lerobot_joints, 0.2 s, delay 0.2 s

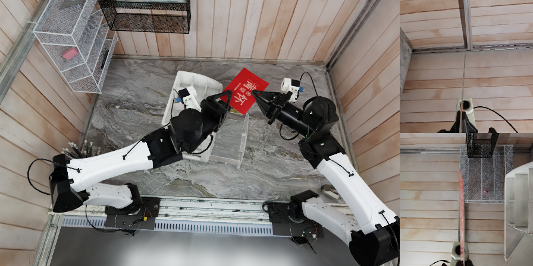R joints 22 53 46 11 -33 92, 272 -101 361, 58 81 4, 1 4 -100, 2. L joints -64 68 60 6 -29 -88, 245 -17 373, 82 -58 -3, -1 -6 100, 31. Camera -166 42 934, 47 2 -88, 4 -100 0
{"right_j1.pos": 22.0, "right_j2.pos": 53.4, "right_j3.pos": 45.7, "right_j4.pos": 10.6, "right_j5.pos": -32.6, "right_j6.pos": 91.6, "right_grip.pos": 2, "left_j1.pos": -64.3, "left_j2.pos": 68.3, "left_j3.pos": 60.0, "left_j4.pos": 6.4, "left_j5.pos": -29.4, "left_j6.pos": -87.9, "left_grip.pos": 33}

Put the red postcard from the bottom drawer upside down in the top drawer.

{"right_j1.pos": 21.9, "right_j2.pos": 53.4, "right_j3.pos": 45.7, "right_j4.pos": 10.7, "right_j5.pos": -32.8, "right_j6.pos": 91.6, "right_grip.pos": 0, "left_j1.pos": -63.9, "left_j2.pos": 68.7, "left_j3.pos": 58.7, "left_j4.pos": 8.3, "left_j5.pos": -28.6, "left_j6.pos": -87.9, "left_grip.pos": 0}
